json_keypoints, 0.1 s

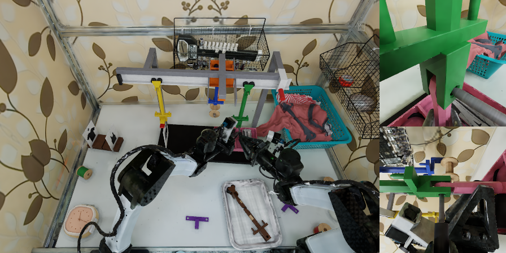R 363 -132 202, 78 62 0, 0 0 -100, 13. L 431 -122 155, 64 -75 -16, -76 -65 1, 14. Camera -115 49 881, 62 2 -78, 0 -100 -2
{"right": {"points": [269.1, -206.9, 201.9, 363.0, -132.3, 218.8, 363.1, -132.3, 185.6]}, "left": {"points": [354.1, -32.0, 174.1, 418.5, -132.9, 154.7, 444.1, -110.9, 154.4]}}

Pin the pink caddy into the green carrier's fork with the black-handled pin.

{"right": {"points": [269.1, -206.9, 201.9, 363.0, -132.3, 212.2, 363.1, -132.3, 192.2]}, "left": {"points": [355.8, -32.5, 174.2, 425.5, -128.8, 154.8, 440.6, -115.7, 154.7]}}
